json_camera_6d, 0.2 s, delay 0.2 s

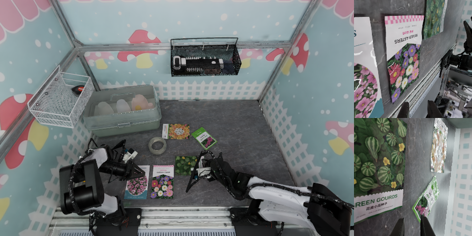R 139 225 836, -39 -18 90, -7 -97 -22, 17. L -173 271 797, 84 35 42, 54 -57 -62, 20. Camera 881, 0 -63 -78
{"right": {"position": [0.139, 0.225, 0.836], "rotation": [-0.919, 0.151, -0.364, -0.072, -0.972, -0.222], "gripper": 0.017}, "left": {"position": [-0.173, 0.271, 0.797], "rotation": [-0.022, -0.744, 0.668, 0.544, -0.569, -0.617], "gripper": 0.020}}

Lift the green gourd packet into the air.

{"right": {"position": [0.114, 0.272, 0.824], "rotation": [-0.998, -0.008, -0.056, 0.018, -0.983, -0.183], "gripper": 0.016}, "left": {"position": [-0.174, 0.265, 0.789], "rotation": [-0.011, -0.743, 0.669, 0.522, -0.575, -0.630], "gripper": 0.020}}
